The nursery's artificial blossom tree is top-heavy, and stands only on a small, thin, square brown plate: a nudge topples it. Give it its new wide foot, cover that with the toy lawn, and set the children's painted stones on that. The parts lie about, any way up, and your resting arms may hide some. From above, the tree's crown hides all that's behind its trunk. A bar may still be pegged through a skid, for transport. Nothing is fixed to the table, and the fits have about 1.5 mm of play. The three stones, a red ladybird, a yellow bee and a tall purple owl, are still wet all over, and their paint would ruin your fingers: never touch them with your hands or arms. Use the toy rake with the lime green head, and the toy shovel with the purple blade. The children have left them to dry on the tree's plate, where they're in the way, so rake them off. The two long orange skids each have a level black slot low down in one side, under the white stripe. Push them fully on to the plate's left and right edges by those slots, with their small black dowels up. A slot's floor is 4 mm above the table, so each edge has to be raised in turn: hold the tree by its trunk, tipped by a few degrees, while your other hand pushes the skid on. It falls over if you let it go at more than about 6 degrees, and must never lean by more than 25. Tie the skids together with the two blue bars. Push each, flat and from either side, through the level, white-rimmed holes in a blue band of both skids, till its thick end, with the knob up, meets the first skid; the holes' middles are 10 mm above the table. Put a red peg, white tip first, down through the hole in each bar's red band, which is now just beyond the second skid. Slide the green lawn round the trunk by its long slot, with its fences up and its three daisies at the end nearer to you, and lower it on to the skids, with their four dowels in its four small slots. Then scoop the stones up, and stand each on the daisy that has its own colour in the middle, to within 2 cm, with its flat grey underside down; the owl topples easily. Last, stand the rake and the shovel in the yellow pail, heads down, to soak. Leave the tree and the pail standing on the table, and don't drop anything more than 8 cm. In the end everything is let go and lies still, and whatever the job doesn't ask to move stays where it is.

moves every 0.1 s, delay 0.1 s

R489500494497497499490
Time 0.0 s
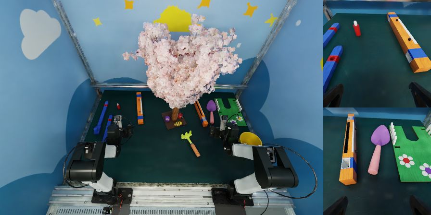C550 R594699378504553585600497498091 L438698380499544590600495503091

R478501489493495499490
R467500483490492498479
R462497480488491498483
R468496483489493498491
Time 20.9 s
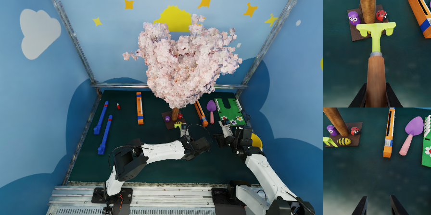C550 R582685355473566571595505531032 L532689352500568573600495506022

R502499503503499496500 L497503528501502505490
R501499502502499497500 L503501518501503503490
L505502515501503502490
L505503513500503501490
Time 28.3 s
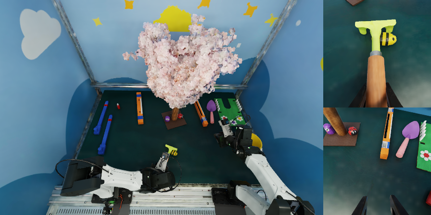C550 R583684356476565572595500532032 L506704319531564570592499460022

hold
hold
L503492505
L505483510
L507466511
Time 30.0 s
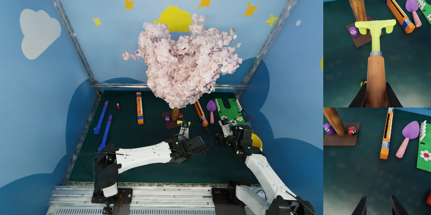C550 R583684356476565572595500532032 L529670343514567573598499483022

L519511531494490501490
L517516531493489501490
L516517529494490500490
L514525529494490501490
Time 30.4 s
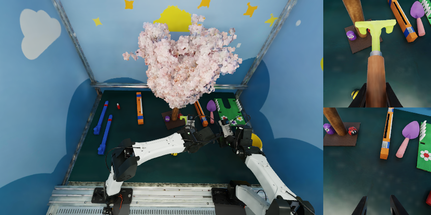C550 R583684356476565572595500532032 L537671352506569572600498493022

L511531527494490501490
L514534530494489500490
L509528522495492500490
L505527524498493500490
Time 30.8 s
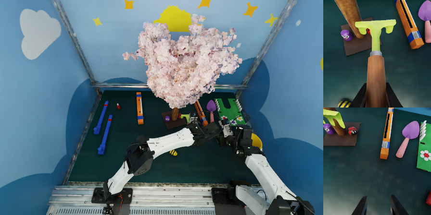C550 R583684356476565572595500532032 L543679361499571570600499503022

L502525527500494500490
L502523536504496500490
L500524542508497500490
L497520541509498501490
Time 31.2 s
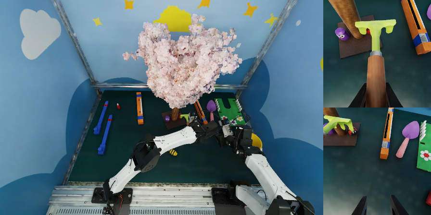C550 R583684356476565572595500532032 L543686367495571570600499508022

L498518537510499501490
L501514527508500501490
L500515525507500502490
L500514524506500502490
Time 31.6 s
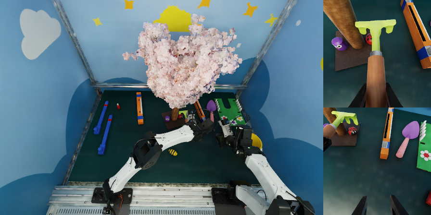C550 R583684356476565572595500532033 L543689375494565575600498509022

L498515525506500502490
L496515521504499503490
L496515519504499503490
L498514517504499503490
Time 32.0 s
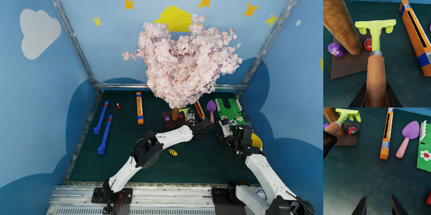C550 R583684356475565572595500532033 L543690380495562579600497509022

L498513517504500502490
L496514518503500502490
L495515519503499503490
L496513518503499502490
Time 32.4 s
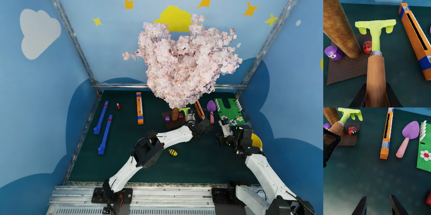C550 R583684356475565572595500532033 L543691382495559580600497509022

L497513515502499502490
L497511512
L497510510
L496511509
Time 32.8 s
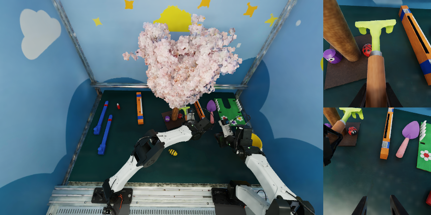C550 R583684356475565572595500532033 L543692384495558582600497509022

L496511509
L496511509
L496510508
L498506505
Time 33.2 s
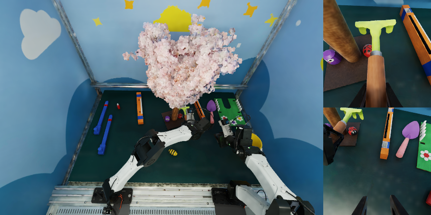C550 R583684356475565572595500532033 L543694385494558582600498509022

L500500502
L502497500
L502496500
L502497499
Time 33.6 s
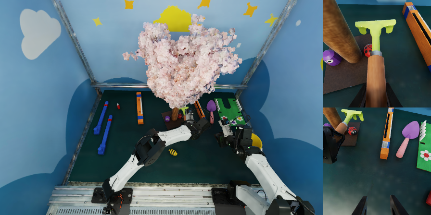C550 R583684356475565572595500532033 L542696386493558581600499510022

L501497499
L501497499
L501497499
L501497499
L501497500
L501497500
L501498500
L501498500
L500498500
L500498500
L500498500
L500498500
L500498500
L500499501497500500490
L500501502494501500490
L500504502490501500490
L498514501486502500490
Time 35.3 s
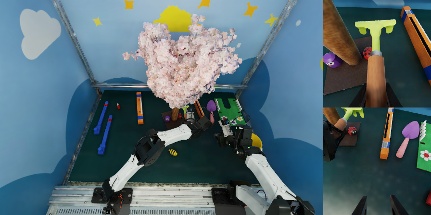C550 R583684356475565572595500532033 L543692387494558582600498509022

L495523501483502502490
L494530499481502503490
L494531497481502503490
L495530495481502503490
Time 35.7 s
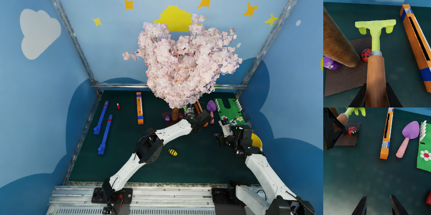C550 R583684356475565572595500532033 L543690389495565576600497509022

L495531494484502502490
L496534494487502502490
L495532493489501502490
L496529494491501502490
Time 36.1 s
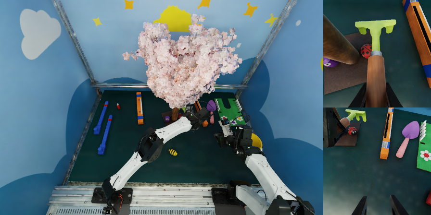C550 R583684356475565572595500532033 L543693389496572570600498508022

L497527495493501502490
L497524496494500502490
L496524496494500502490
L496523496494500502490
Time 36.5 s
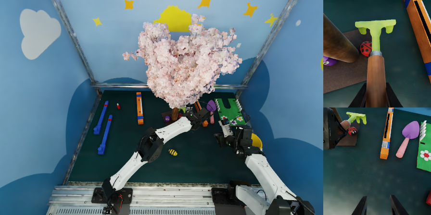C550 R583684356475565572595500532033 L543694389496573568600498507022

L497521491495500502490
L498516486496500502490
L501508480
L505498476
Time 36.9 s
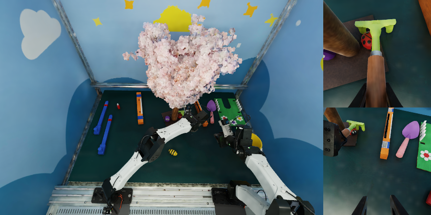C550 R583684356475565572595500532033 L541701387494576565600501508022

L505496465
L506495455
L507494454498502499490
L508493457498502499490
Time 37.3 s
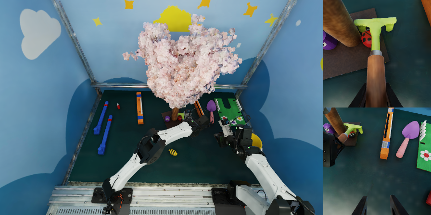C550 R583684356475565572595500532033 L541702380493575566600502509022

L506491463
L505490467
L503490467
L503490466
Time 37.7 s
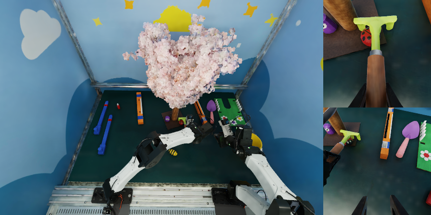C550 R583684356475565572595500532033 L543703371493575566600502509022

L504491463
L504491461
L504492457
L503492454
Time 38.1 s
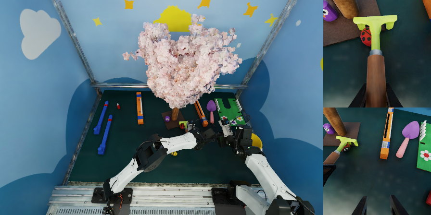C550 R583684356475565572595500532033 L544703363493575566600502508022

L503491453
L503488454
L501488454
L500488454
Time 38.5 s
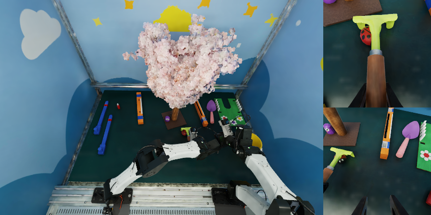C550 R583684356475565572595500532033 L546704350494575566600501508022

L499487454
L499487454
L498487455
L497487455
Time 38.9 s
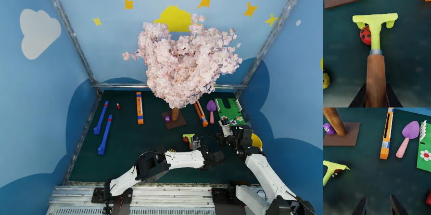C550 R583684356475565572595500532033 L548704337495575565600501507022

L496487456
L496486456
L496486468
L497486471
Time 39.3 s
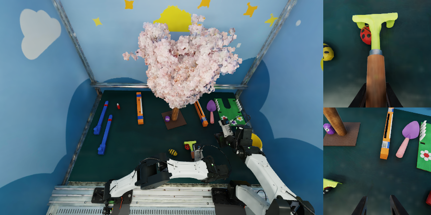C550 R583684356475565572595500532033 L548704325495575566600501507022

L498486474498499499490
L499486474
L499487478
L499489481
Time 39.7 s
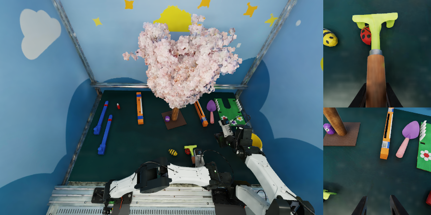C550 R583684356475565572595500532033 L548704318495576564600500508022

L498490483
L498490484
L498491484
L498493484
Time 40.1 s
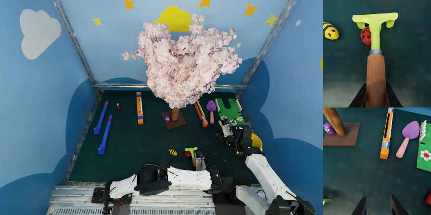C550 R583684356475565572595500532033 L548702314495577564600499509022

L498494485
L498495485
L498496488
L497496491500501503490
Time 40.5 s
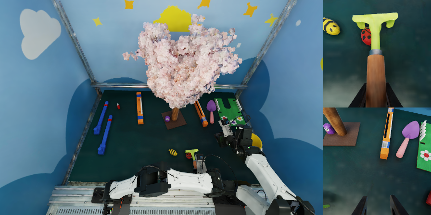C550 R583684356475565572595500532033 L549702311496577564600498509022

L496496494501501503490
L496496494501501503490
L497496495501501503490
L497496495501501503490
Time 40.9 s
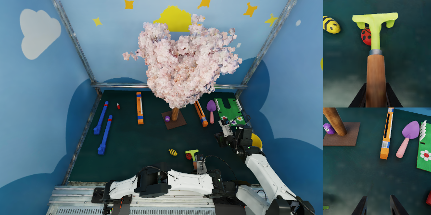C550 R583684356475565572595500532033 L549702311496577564600498509022

L497497495500501503490
L497498497
L498499499
hold
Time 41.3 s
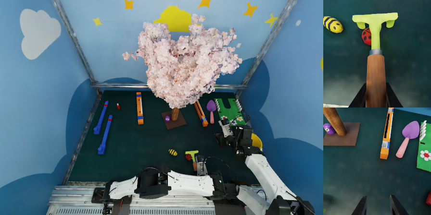C550 R583684356475565572595500532033 L548701309494577564600501508022

hold
hold
hold
L500491506
L500482512
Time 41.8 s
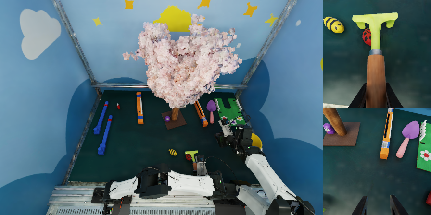C550 R583684356475565572595500532033 L548701309494577564600501508022

L498467514
L496454514
L488458526501497500490
L480467537501494500490
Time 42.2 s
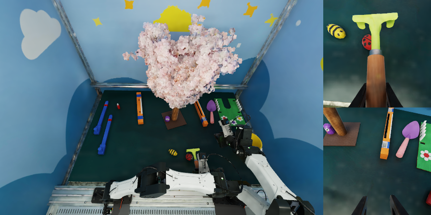C550 R583684356475565572595500532033 L549694311494577564600500508022

L474475545501492501490
L480479535501494500490
L480480533501494500490
L480481534501494499490
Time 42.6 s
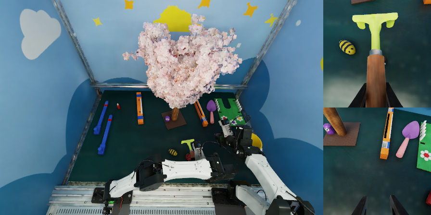C550 R583684356475565572595500532033 L544690323487577563598502518022

L478480539501493499490
L481480533501495498490
L480480535501494498490
L481480535501495498490
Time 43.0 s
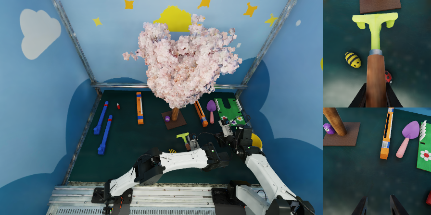C550 R583684356475565572595500532033 L539689333482577562597503526022

L479480540501493498490
L484480532502495497490
L483479535502494497490
L483480535502494497490
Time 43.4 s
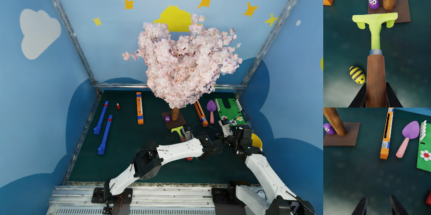C550 R583684356475565572595500532033 L533688344476577560594504533022

L482478541502493497490
L485483532502495498490
L483491533503496501490
L482500533504497503490
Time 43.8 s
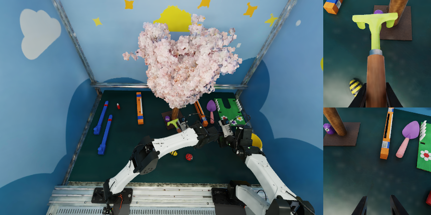C550 R583684356475565572595500532033 L529683355474577559591499541022

L483506536507499505490
L483512538510500505490
L484514538511500506490
L488510535512501504490
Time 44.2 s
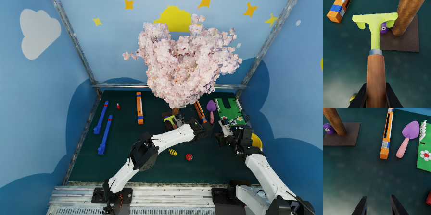C550 R583684356475565572595500532033 L524686362469574560590503543022

L493502533513501502490
L493502529512501502490
L493499526511501501490
L495497521509501501490
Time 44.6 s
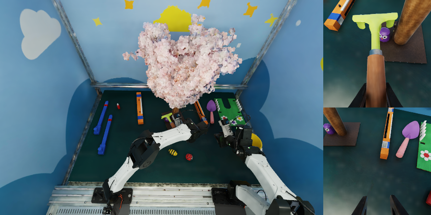C550 R583684356475565572595500532033 L521691369467568566591503542022

L495495518508500500490
L495493518508500500490
L493495517507500501490
L492496517507500501490
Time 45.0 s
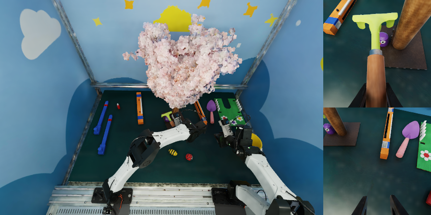C550 R583684356475565572595500532033 L521692372467565568591502542022

L492496517507500501490
L493496516507500501490
L494493513506500500490
L495492511506499500490
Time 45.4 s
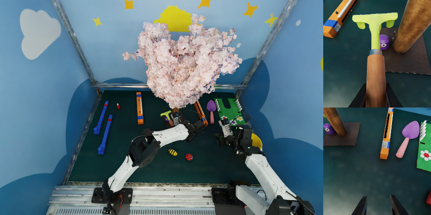C550 R583684356475565572595500532033 L519694375466563570591503541022

L496491509505499500490
L496491509505499500490
L496491508504499500490
L496492508504499500490
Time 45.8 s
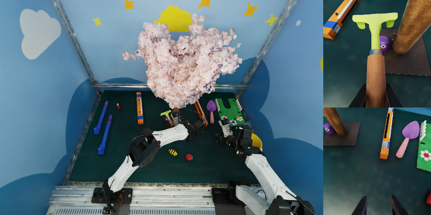C550 R583684356475565572595500532033 L519693375466562571591502541022

L496492507504499500490
L498493505
L499495503
L500496500
